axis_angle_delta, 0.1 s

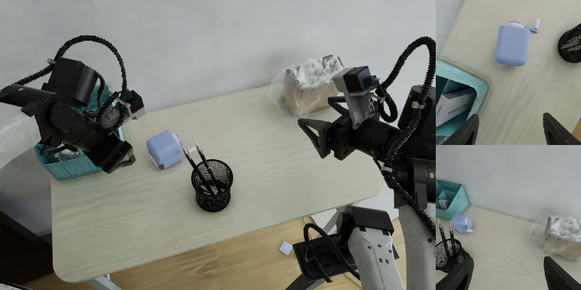R 204 -268 253, 85 40 -34, 42 -91 -1, 78. L 282 115 145, 20 -35 -92, -86 -51 1, 69. Camera -122 2 740, 52 -13 -84, -23 -97 0

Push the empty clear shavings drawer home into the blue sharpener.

right rotation: 0.56 -0.45 -0.69 0.1; gripper: 7.8
left position: 0.0 -0.1 0.1; rotation: -0.69 0.70 -0.18 0.6; gripper: 6.9
